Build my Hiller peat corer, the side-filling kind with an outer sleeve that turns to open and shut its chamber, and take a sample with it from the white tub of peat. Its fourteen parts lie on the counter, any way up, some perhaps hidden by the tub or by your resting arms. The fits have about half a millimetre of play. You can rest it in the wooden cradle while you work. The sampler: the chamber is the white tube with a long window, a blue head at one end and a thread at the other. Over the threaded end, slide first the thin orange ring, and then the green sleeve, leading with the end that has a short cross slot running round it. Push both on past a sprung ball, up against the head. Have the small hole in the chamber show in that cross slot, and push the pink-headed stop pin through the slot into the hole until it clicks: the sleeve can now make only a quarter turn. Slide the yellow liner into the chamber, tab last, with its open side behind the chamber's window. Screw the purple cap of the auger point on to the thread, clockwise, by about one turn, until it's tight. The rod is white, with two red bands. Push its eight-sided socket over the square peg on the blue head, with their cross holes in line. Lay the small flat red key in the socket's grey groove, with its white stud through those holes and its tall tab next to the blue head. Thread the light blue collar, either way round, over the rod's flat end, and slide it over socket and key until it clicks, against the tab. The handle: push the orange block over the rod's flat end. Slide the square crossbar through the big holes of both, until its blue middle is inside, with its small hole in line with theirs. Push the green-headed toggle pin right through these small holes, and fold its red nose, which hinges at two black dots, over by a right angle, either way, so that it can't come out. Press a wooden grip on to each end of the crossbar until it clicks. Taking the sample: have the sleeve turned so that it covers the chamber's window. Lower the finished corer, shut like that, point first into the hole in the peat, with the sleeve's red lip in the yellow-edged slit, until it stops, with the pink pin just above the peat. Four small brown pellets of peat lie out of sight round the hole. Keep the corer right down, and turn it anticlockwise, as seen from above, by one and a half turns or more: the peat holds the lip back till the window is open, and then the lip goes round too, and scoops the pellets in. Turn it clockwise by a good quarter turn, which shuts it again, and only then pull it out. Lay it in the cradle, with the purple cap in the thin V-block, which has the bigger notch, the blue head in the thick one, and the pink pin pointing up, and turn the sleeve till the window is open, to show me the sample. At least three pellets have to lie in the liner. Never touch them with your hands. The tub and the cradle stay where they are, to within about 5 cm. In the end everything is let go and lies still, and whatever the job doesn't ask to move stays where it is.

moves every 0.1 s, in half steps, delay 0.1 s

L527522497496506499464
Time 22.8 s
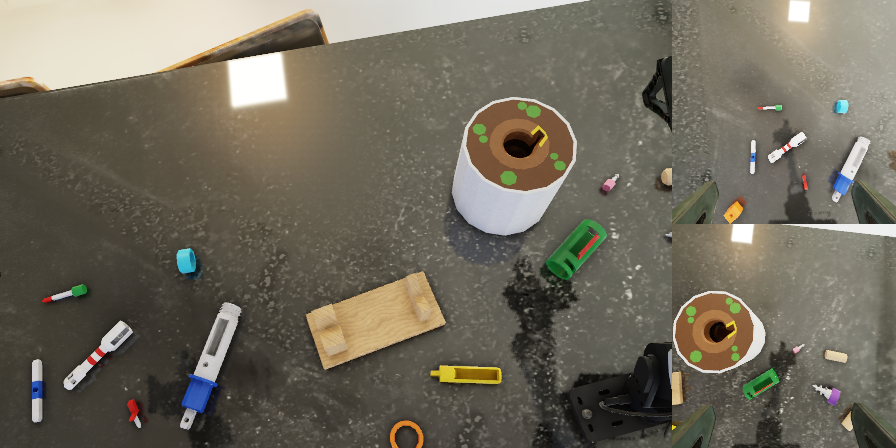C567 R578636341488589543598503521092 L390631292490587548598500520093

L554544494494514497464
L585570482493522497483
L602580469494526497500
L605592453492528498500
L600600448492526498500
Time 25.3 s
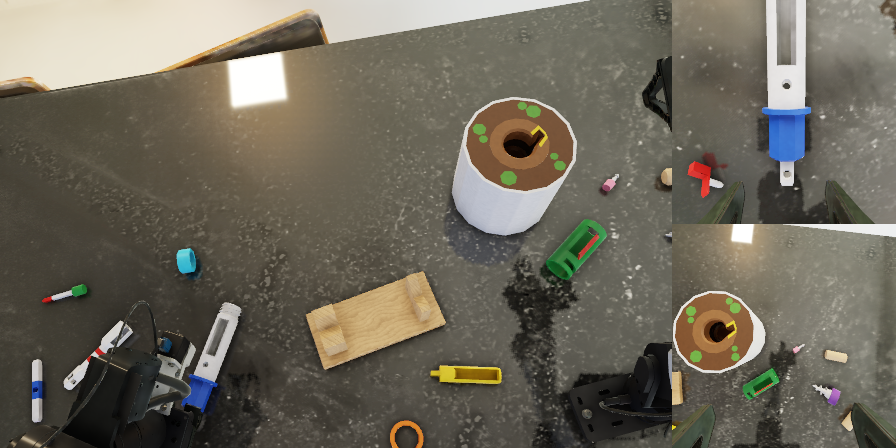C567 R579636341488589543598503521092 L429696265511595528595498468057

L503536515499500504500
L502540511
L501528506499500504500
L499524504
L499520506
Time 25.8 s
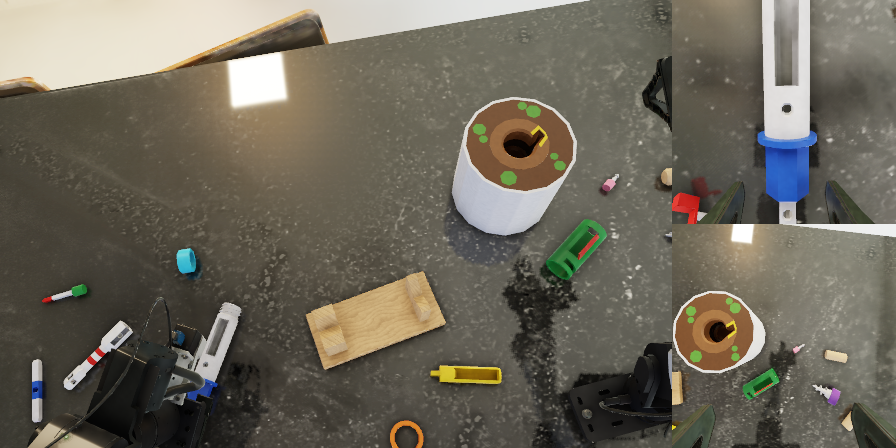C567 R579636341488589543598503521092 L431702268510595529595500468057

L499520506
L498514500
L498512502
L499514504
L499518504
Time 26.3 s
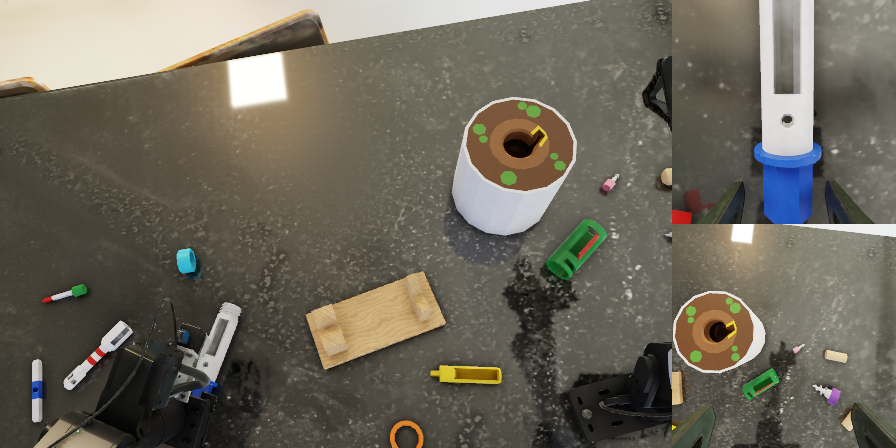C567 R579636341488589543598503521092 L431705270510595529595500468057

L498518502
L498510502
L498506500
hold
hold
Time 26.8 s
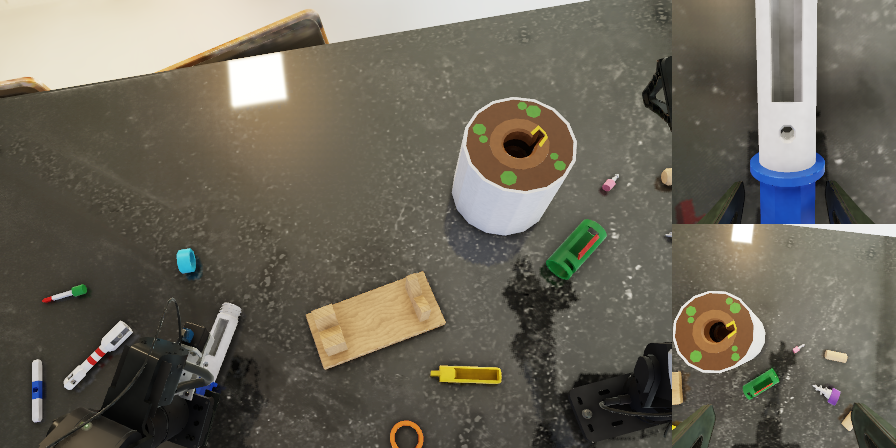C567 R579636341488589543598503521092 L431708270510595529595500468057

hold
L498502500498500502460
L498500500500500500460
L498500502500500500466
L500498502500500500471
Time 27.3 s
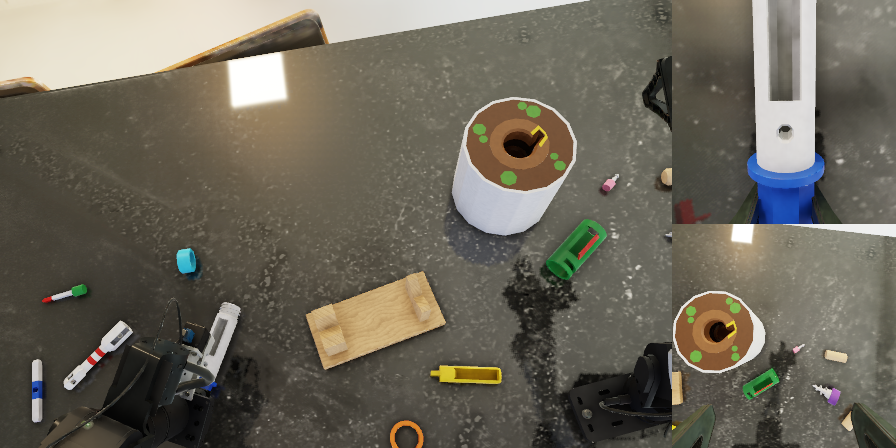C567 R579636341488589543598503521092 L431708270509595528595500468030

L500498502500500500471
L500498500500500500471
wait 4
L500466502502502502490
L497434504501504504490
L492424521510526524490
L489424545521550541490
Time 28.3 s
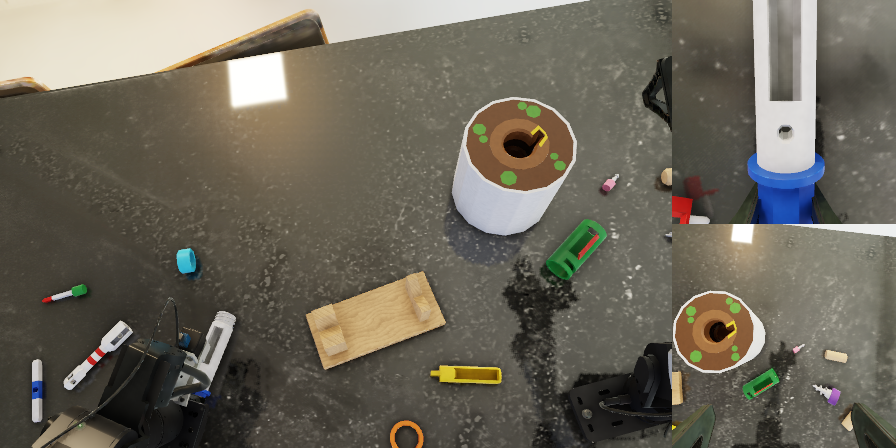C567 R579636341488589543598503521092 L429705267506597523594502467030

L485432554524568556490
L478440551520576567490
L476442550516580572490
L477438555516580574490
L483434558513580578490
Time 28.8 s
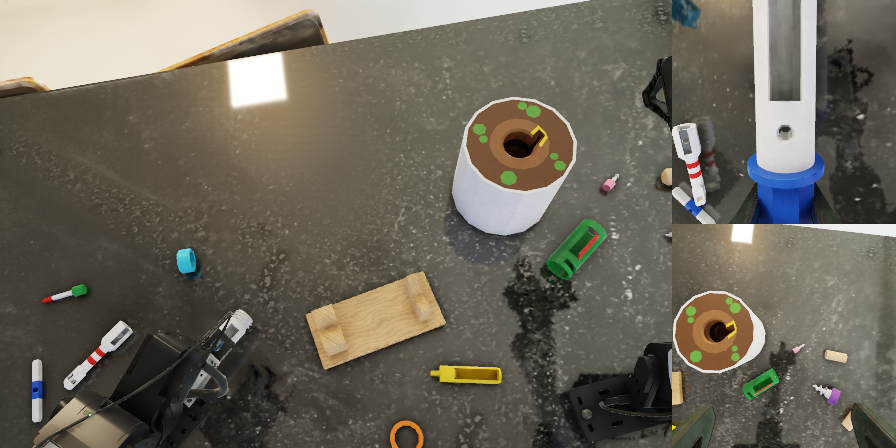C567 R579636341488589543598503521092 L425696272484594531565534432030

L487430559513578580490
L493426558511576582490
L497422558511576582490
L507416558510574583490
L514412556509572587490
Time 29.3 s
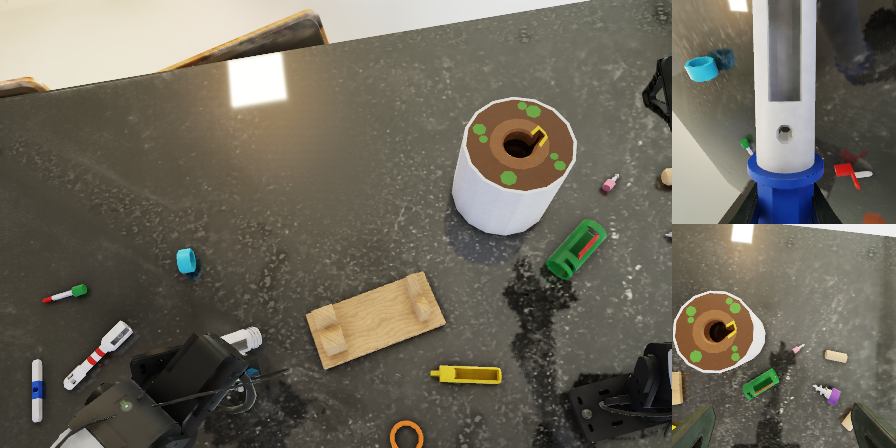C567 R579636341488589543598503521092 L423687280461580547501551414030

L524410554507568589490
L529408550507566591490
L546410548509564591490
L557410544509564591490
L573426535506560587490
